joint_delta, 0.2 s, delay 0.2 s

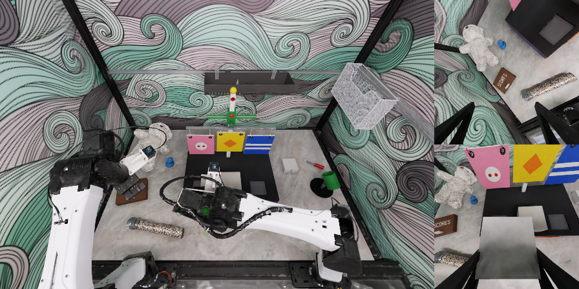R joints 74 110 105 -66 43 69, 222 78 226, 73 6 -68, 0 -100 -8, 77. L joints 9 67 84 -77 2 58, 249 338 281, 49 5 -87, -65 -65 -40, 97. Camera -55 59 792, 65 0 -76, 0 -100 0

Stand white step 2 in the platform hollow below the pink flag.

R464594550521480457493 L500500500500500500501
